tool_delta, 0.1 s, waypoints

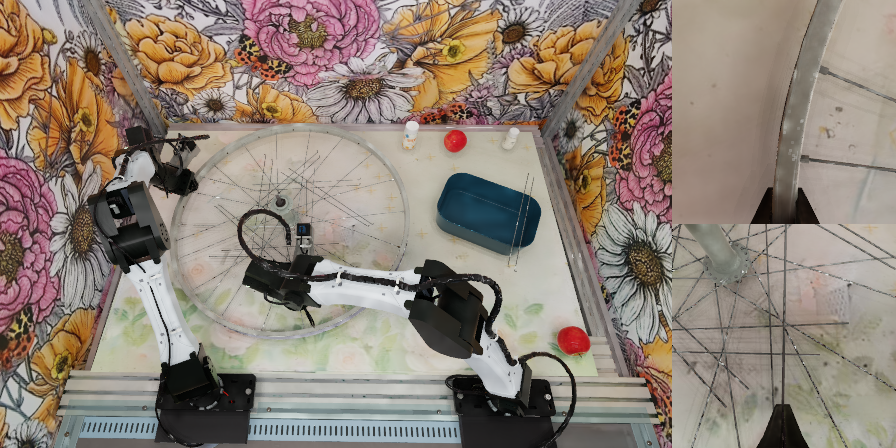R -65 844 382, 6 76 64, 100 -5 -3, 1. L -395 906 653, 26 88 39, 92 -10 -39, 13. Camera 928, 0 86 51, 100 1 0

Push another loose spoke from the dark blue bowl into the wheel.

R485510518494497495499 L500500500500501500495
